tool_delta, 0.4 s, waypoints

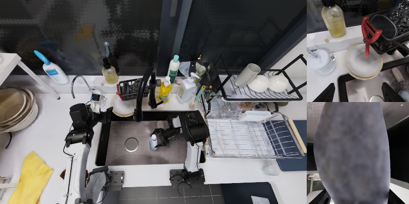R 46 920 218, -78 54 -31, 35 -2 -94, 77. L -234 650 333, 21 52 83, 97 -1 -24, 75. Camera 1079, 4 87 50, 100 -4 0

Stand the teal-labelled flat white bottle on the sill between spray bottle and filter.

R502498506504486504459 L500500501500499500501
